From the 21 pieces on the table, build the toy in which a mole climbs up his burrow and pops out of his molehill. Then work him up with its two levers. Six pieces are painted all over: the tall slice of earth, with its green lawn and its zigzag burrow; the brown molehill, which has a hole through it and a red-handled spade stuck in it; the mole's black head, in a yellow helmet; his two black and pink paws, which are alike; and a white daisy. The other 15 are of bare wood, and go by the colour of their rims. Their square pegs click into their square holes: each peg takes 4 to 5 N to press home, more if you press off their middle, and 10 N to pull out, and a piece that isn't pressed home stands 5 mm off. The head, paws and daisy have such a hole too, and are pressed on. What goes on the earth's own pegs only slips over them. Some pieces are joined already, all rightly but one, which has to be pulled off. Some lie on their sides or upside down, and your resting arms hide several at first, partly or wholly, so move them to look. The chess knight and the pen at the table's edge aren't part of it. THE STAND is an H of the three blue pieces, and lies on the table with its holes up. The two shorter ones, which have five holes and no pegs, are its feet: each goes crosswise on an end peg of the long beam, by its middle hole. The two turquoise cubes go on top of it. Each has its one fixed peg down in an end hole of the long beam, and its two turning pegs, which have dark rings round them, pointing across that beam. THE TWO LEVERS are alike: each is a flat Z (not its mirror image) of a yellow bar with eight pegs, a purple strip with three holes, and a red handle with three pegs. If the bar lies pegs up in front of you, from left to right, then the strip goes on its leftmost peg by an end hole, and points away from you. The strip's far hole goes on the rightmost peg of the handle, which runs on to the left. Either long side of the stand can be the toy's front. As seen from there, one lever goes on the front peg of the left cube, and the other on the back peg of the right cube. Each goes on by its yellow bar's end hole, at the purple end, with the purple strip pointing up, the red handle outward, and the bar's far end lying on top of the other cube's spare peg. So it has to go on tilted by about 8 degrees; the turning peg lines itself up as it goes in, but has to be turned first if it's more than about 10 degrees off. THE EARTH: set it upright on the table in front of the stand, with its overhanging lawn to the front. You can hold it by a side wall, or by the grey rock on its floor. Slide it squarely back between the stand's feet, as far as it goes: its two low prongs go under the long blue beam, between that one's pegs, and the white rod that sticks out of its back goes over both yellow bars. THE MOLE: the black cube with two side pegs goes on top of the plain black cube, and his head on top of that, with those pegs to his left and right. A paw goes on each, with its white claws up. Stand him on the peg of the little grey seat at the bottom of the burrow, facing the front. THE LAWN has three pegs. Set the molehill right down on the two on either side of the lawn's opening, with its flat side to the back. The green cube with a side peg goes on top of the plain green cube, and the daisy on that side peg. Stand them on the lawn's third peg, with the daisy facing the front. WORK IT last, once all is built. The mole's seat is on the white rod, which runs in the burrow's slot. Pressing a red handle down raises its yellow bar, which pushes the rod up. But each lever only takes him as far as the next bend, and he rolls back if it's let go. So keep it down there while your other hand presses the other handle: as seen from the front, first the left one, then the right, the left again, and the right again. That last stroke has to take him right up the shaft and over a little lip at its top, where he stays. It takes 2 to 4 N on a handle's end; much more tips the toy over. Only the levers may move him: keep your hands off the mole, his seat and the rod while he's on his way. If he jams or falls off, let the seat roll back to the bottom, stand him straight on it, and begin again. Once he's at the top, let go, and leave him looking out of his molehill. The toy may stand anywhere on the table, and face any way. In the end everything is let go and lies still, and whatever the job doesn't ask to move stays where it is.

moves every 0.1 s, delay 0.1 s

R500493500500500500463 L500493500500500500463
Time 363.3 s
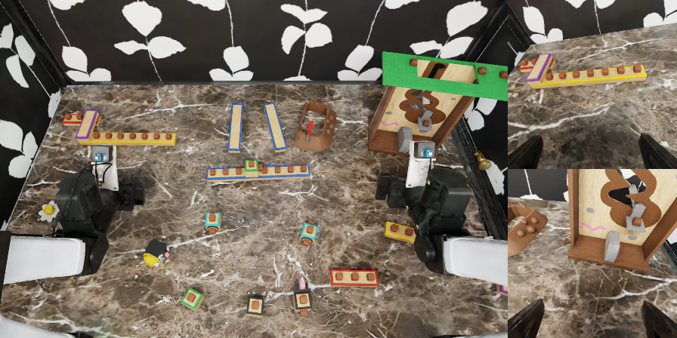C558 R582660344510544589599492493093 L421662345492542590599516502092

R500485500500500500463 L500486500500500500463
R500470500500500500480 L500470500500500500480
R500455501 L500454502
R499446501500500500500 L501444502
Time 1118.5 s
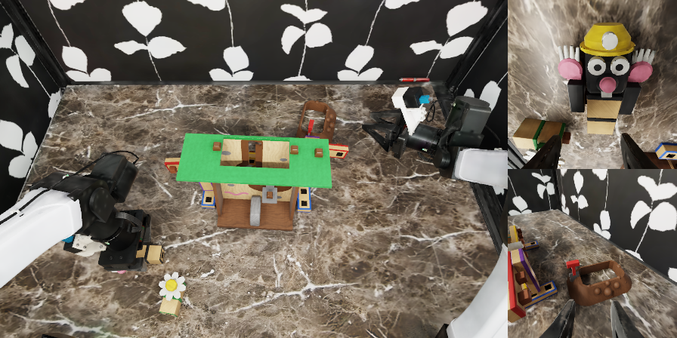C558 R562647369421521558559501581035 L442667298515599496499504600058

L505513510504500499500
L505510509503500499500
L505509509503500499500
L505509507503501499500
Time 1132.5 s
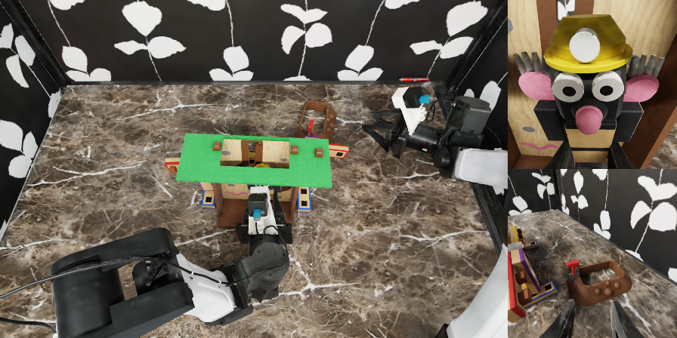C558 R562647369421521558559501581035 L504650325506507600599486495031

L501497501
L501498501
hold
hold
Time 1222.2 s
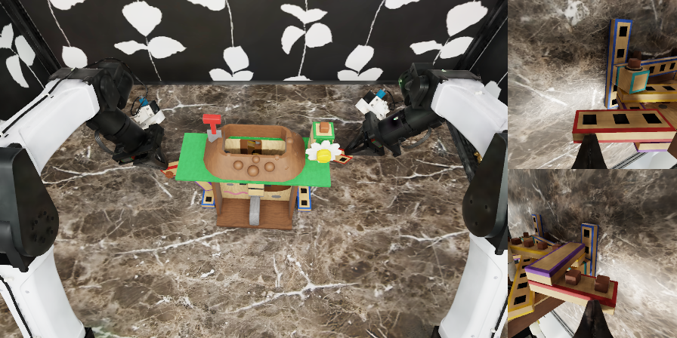C558 R549655352435576504576565497000 L449656344541591497591459496000

R502510499 L504493501
R502510499 L503494501
R502510499 L503494501
R502510499 L503494501
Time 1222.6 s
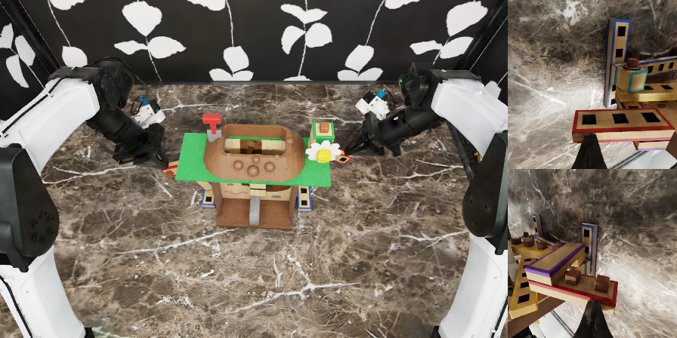C558 R549655352435576504576565497000 L449655344541591497591459496000

R502510499 L503494501
R502510499 L503494501
R502510499 L503494501
R501509499 L502495501
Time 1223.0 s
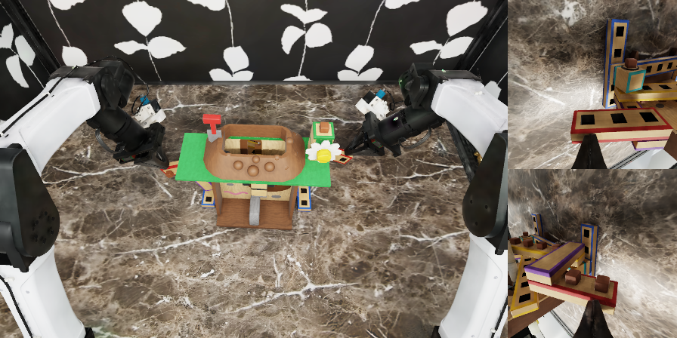C558 R550655352435576504576565497000 L450655344541591497591459495000

R501508499 L500497501
R500505499 L499497501
R499503500 L499498501
R499502500 L499498501
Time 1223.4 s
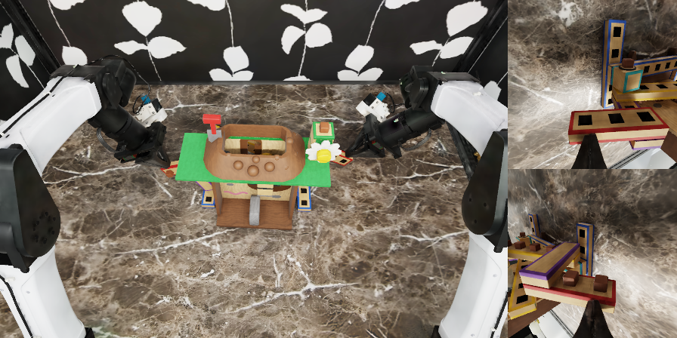C558 R550657352435576504576565496000 L451654344541591497591459495000

R499502500 L498498501
R499502500 L499498501
R499502499 L499498501
R499502500 L498498501
R499502500 L498498501
L499498501
L498498501
L499498501
L498498501
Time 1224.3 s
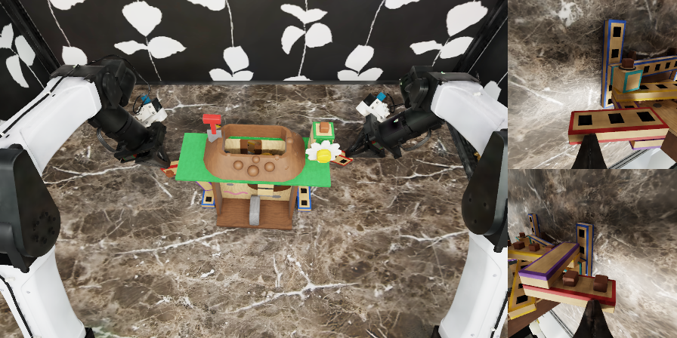C558 R551657352435576503576565496000 L451654344541591497591459495000

L498498501
L499498501
L499498501
L498498501
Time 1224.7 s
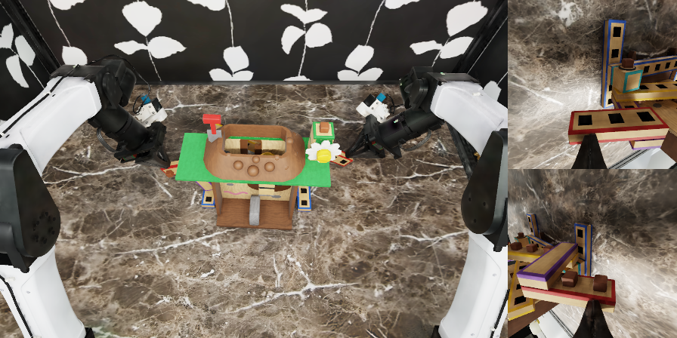C558 R551658352435576503576565496000 L451654344541591497591459495000

L497501501
L495504501
L493508501
L491512501
L492512501
R499498500 L491514501
R498495500 L491514501
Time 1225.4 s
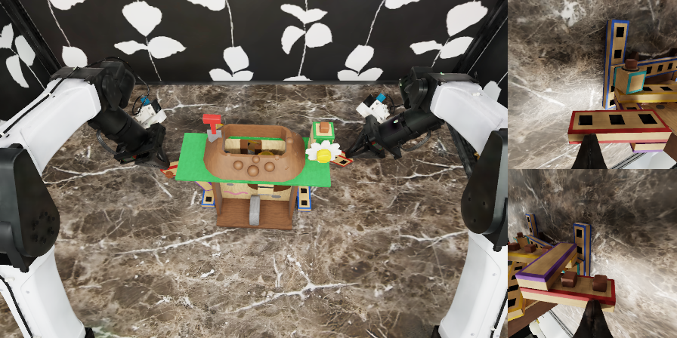C558 R551658352436576503576564496000 L450655344541591497591459496000

R497494500 L490516500
R497493500 L490516500
R496492500 L491517500
R496491500 L491517501
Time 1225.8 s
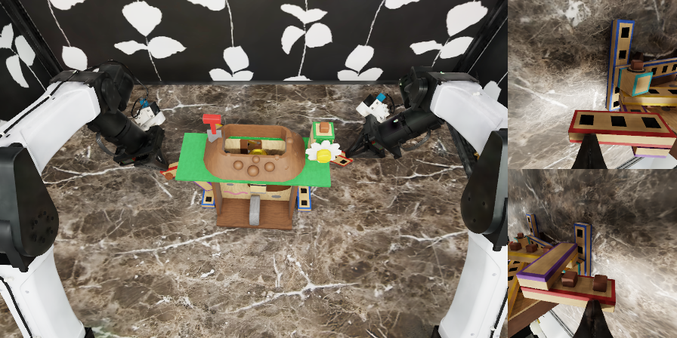C558 R551658352436576503576564495000 L449657344541591498591458496000

R496492500 L492516500
R497493500 L493513500
R497494500 L494511500
R498495500 L494510500
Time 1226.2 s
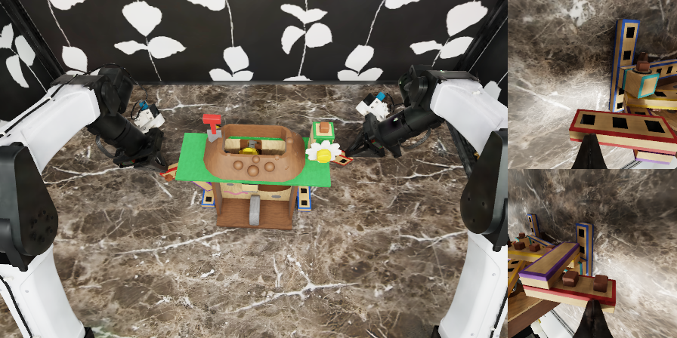C558 R550657352436576503576564495000 L448659344541591498591458496000

R497495500 L494510499
R497494500 L494510499
R498494500 L494510499
R497495500 L494510499
R497495500 L494510499
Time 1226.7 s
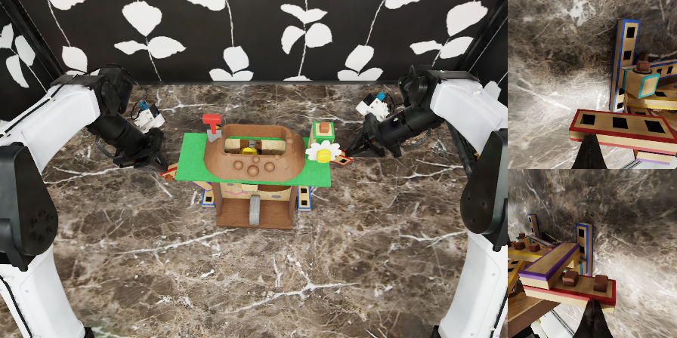C558 R550657352436576503576564495000 L448659344541591498591458496000

R497495500 L496509499
R498495500 L498505500
R498495500
R498495500
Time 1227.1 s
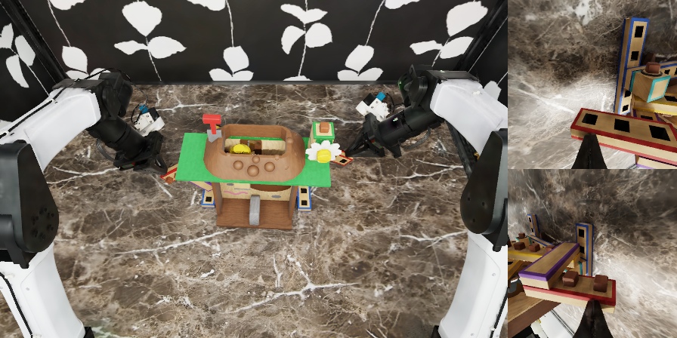C558 R550657352436577503576564495000 L447662344542591497591458496000

R497495500
R497495500
R498495500
R498495500
